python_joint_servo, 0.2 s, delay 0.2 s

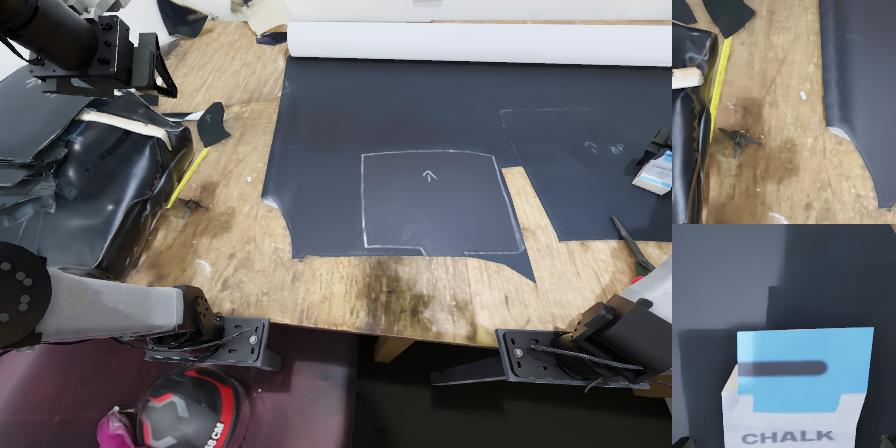R joints -40 142 125 -63 0 1, 396 -648 31, 13 -10 -99, -66 -75 -1, 85. L joints 12 77 99 -85 6 11, 271 352 321, 48 0 -88, 0 -100 0, 92. Camera -71 48 532, 52 7 -85, 5 -100 -5
right.servo_j([-0.707, 2.481, 2.174, -1.096, -0.002, 0.018])
right.gripper.move(0.085)
left.servo_j([0.216, 1.335, 1.736, -1.482, 0.103, 0.191])
left.gripper.move(0.092)

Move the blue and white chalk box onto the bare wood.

right.servo_j([-0.708, 2.481, 2.139, -1.081, -0.002, 0.017])
right.gripper.move(0.084)
